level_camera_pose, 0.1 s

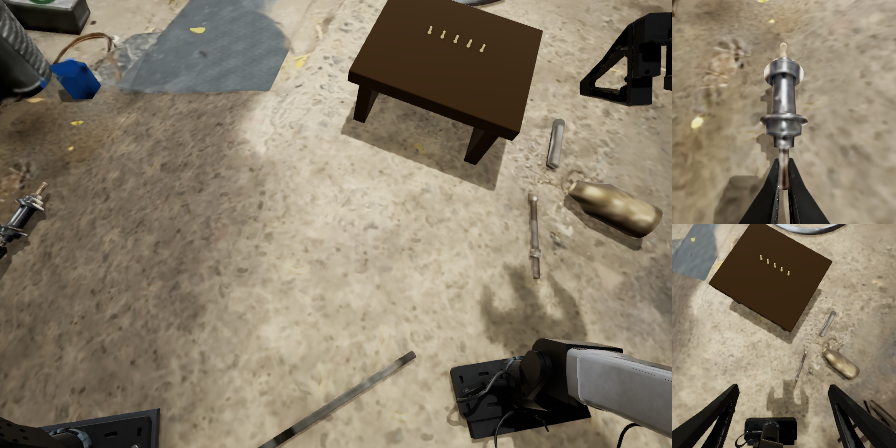R 318 234 266, -6 87 49, 99 -1 13, 95. L -632 704 224, 17 74 65, 98 -5 -20, 10. Camera 745, 7 92 40, 100 -7 0
R580559317494587549599499513095 L342676306517574565598495480010

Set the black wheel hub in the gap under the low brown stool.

L339667308514571569598500480000
